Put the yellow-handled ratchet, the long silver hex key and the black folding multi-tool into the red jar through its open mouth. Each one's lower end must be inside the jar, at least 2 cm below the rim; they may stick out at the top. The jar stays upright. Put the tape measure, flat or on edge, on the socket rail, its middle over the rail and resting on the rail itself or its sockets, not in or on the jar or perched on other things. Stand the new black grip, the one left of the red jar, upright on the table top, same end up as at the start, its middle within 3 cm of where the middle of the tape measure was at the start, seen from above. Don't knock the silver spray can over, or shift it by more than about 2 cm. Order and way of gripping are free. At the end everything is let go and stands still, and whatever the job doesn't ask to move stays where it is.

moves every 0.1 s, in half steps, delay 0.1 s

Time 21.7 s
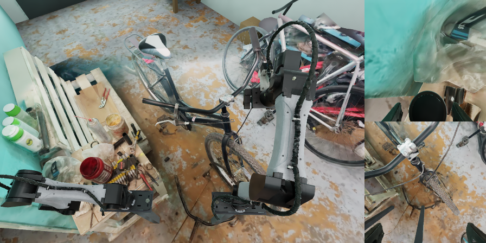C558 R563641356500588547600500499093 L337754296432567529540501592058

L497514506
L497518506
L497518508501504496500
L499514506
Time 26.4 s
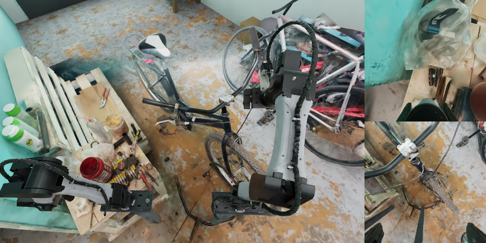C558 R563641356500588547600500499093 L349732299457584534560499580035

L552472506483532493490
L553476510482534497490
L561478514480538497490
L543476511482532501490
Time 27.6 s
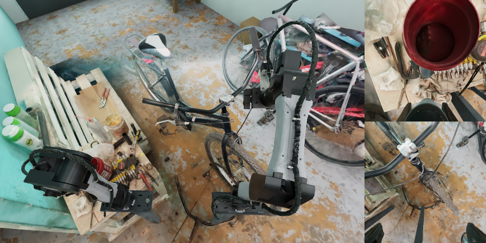C558 R563641356500588547600500499093 L380728308492595530592496538035

L556486533489550508490
L551488536490550511490
L546488542494550513490
L546490546496550514490
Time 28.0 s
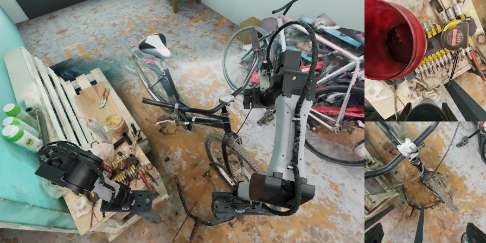C558 R563641356500588547600500499093 L393727315502596527599494511035

L545490550500548514490
L544490555504546513490
L543490559508542511490
L527490551510530512490
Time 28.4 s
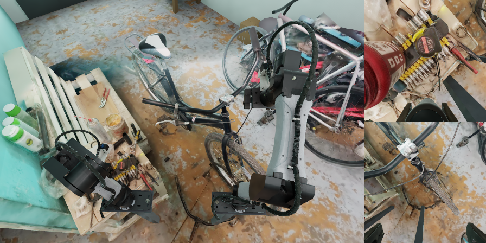C558 R563641356500588547600500499093 L404727323510596524598494483035

L525490559517526509490
L530490569523522506490
L532490578526522502490
L537492585531518499490
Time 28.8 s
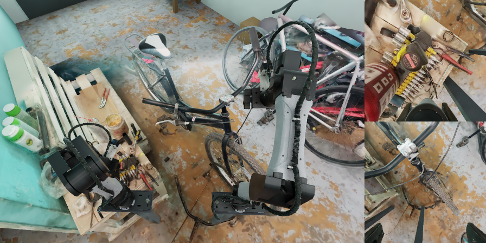C558 R563641356500588547600500499093 L412728329515596525594494466035

L537494589535514495490
L536492593537512496490
L537490599541512494490
L538488605544512493490
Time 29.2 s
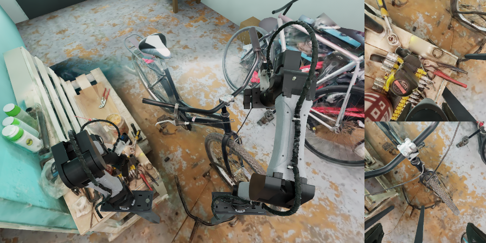C558 R563641356500588547600500499093 L422730339525591532588492454035

L536486605544510493490
L535496603550510492490
L534504605556510491490
L525524589560508491490
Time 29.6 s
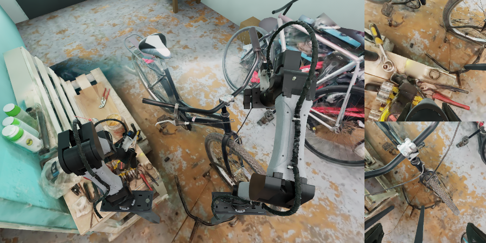C558 R563641356500588547600500499093 L431734348534585541584492447035

L511530585564506494490
L496532580567504498490
L485522583568502503490
L479498584564502506490
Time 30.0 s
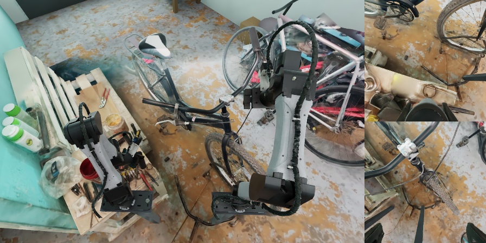C558 R563641356500588547600500499093 L437749349543576549582490443035

L471486581553500508490
L470482578543498509490
L474490563531498507490
L479494545522498503490
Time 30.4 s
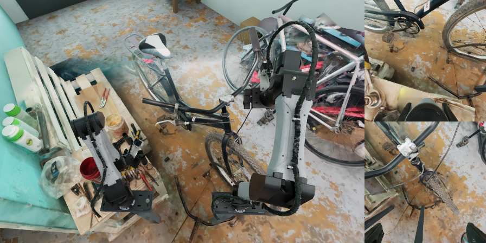C558 R563641356500588547600500499093 L435752355542569558582498443035

L485494534516498502490
L485494534516498502490
L483494532514498502490
L485490530514498502490
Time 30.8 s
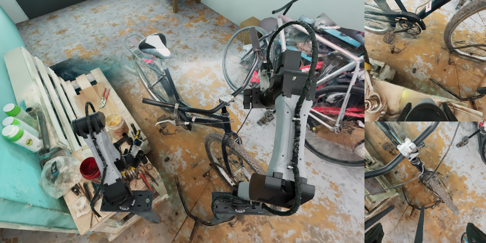C558 R563641356500588547600500499093 L435755356543569559582498442035

L485490530514498502490
L486494526512498502490
L486496526512498502490
L486492526512498502524
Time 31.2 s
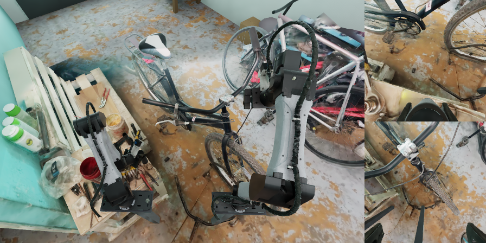C558 R563641356500588547600500499093 L435756356543568559582497443035

L488492524512498504524
L489492521510498504522
L489488521510498504500
L489486521512498504500
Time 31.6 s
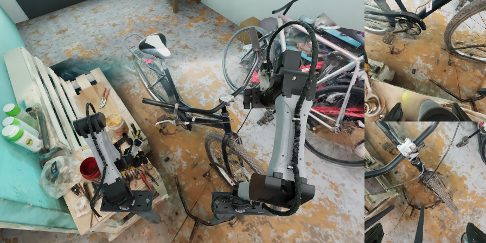C558 R563641356500588547600500499093 L435757357544568559582497443057

L489486521512498504500
L489486521512498504500
L488484522512498504500
L488484522512498504500
L488484522512498504500
L488484522512498504500
L488484522512498504500
L489484521512498504500
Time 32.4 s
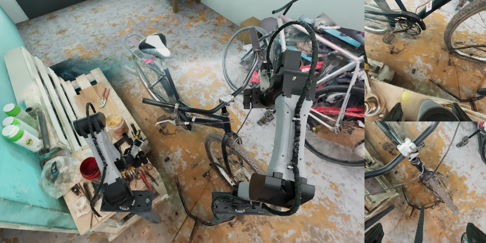C558 R563641356500588547600500499093 L435757357544568559582497443057

L489486519510498504500
L492490515508498503500
L494490511
L494492511
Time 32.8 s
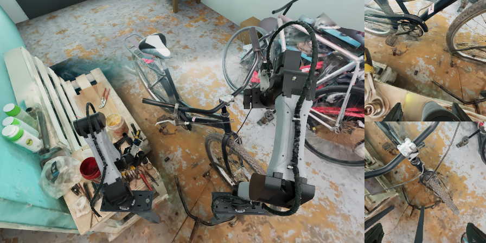C558 R563641356500588547600500499093 L434756358543567561582500443057

L495492509
L495494507
L495494505
L495494505
L495494505
L495494505
L495494505
L497494506
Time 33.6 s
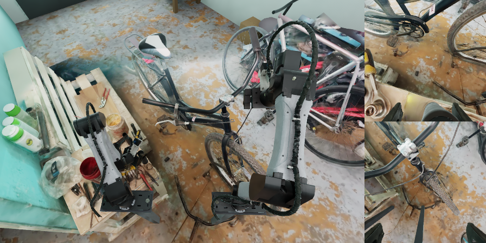C558 R563641356500588547600500499093 L434756359542566562582500443057

L497494506
L497496504
L498496502
L498496502
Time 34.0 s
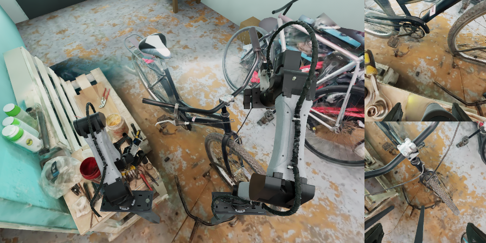C558 R563641356500588547600500499093 L434756359542566562582501443057

L498496502
L498496502
L498496502
L496480499
L497462495506498503500
L493436491507496505500
L492422489507496507500
L476404488493490509500
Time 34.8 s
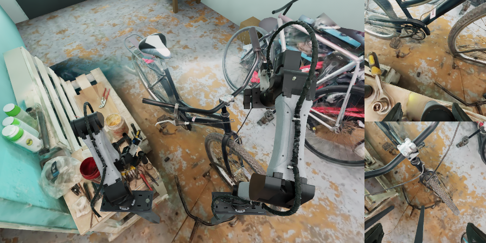C558 R563641356500588547600500499093 L433749358541565564583503444058

L462398484476486512500
L447408465460478512481
L444438433443472505481
L442486406436468498489
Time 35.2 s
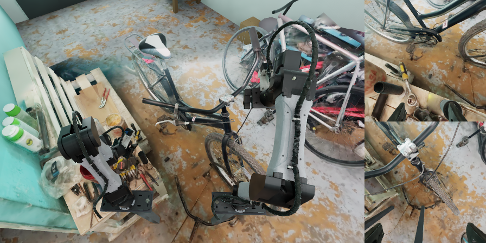C558 R563641356500588547600500499093 L426726361530566569587512451044

L446512394436468494500
L455520400444472493500
L453514412456474495500
L441502426465476501500
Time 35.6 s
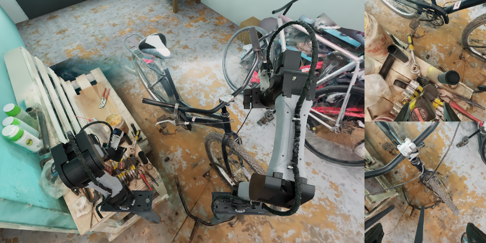C558 R563641356500588547600500499093 L415724347519581556595499469039

L436498433471476504500
L433494437475478504500
L431492437475478504500
L433490439477478505500
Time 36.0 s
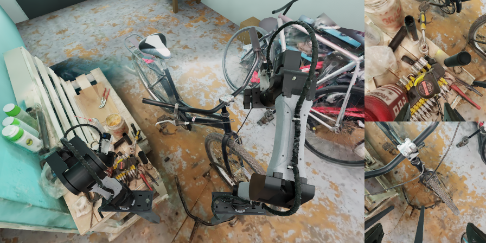C558 R563641356500588547600500499093 L405724339512586550598497483039

L432490441477478505500
L433490439477476505500
L433490439477476503500
L428496440479476503500
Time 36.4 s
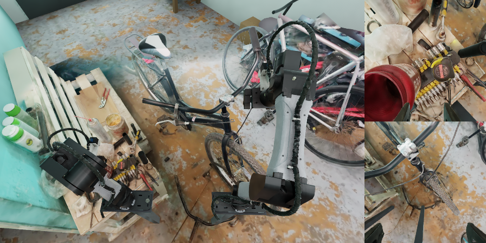C558 R563641356500588547600500499093 L393722331503589545600498499039

L428502440480476501500
L428508440480476499500
L428512442484474498500
L425516446488474500500
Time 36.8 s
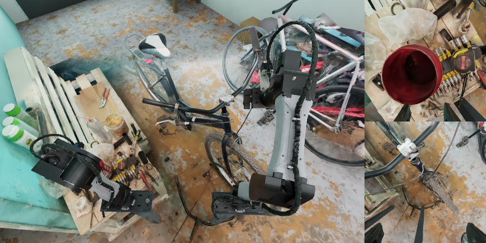C558 R563641356500588547600500499093 L379722322493592539598500517039

L423520448490474500500
L447514465492484501500
L438514470493482503500
L430518469497480504500
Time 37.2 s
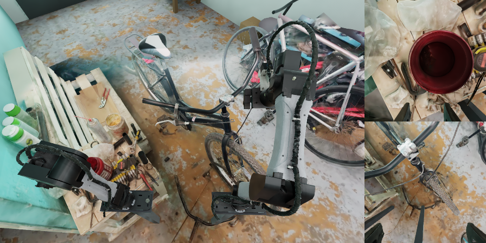C558 R563641356500588547600500499093 L371724317491593537596499528039

L415526460499472504500
L436520470500478502500
L435520476501478504500
L429524477501478504500
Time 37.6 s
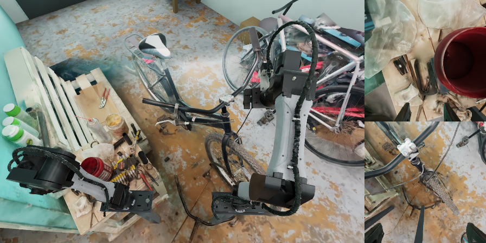C558 R563641356500588547600500499093 L362728312486592536592499539039

L416534471503472505500
L437526478503478505500
L448536486505480507500
L451550492509480509500
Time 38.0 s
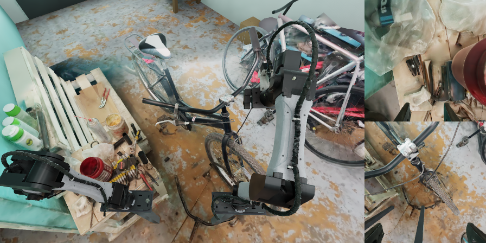C558 R563641356500588547600500499093 L352733308480591535587500550039

L447570492510478512500
L454582497510478514500
L461580504511480520500
L468580509511484522500
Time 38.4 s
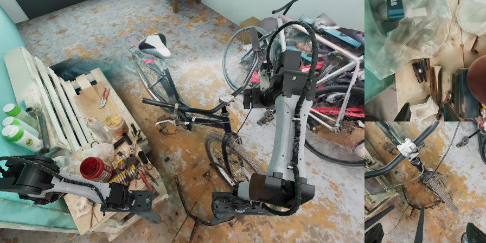C558 R563641356500588547600500499093 L348745306473589536581501558039

L472554508509488518500
L470546510507490517500
L468540509506492515500
L478548509504494511500
